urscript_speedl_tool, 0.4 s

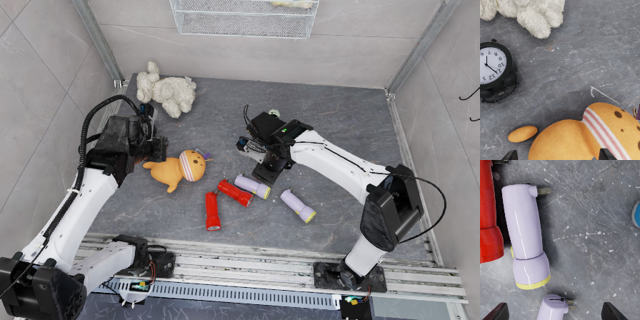R 87 724 376, -8 98 18, 54 -10 83, 69. L -241 655 434, 10 72 68, 99 0 -15, 61. Camera 840, 0 87 50, 100 -1 0

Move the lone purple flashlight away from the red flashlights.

speedl(in_tool([0.001, -0.010, 0.033, 0.08, -0.13, -0.08]), a=5) # right
rq_move(65) # right
speedl(in_tool([0.000, 0.000, 0.000, 0.00, 0.00, 0.00]), a=5) # left
rq_move(86) # left
